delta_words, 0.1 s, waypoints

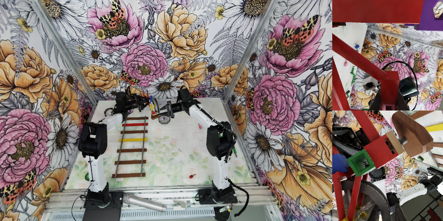R -49 641 512, -96 26 -9, 25 72 -65, 20. L -109 646 621, 91 7 42, -3 -97 23, 16. Camera 885, 0 77 63, 100 0 0

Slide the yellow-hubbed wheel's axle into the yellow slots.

R right 20 up 6 tipleft 1 close 1 L left 2 away 2 tipaway 0 close 16
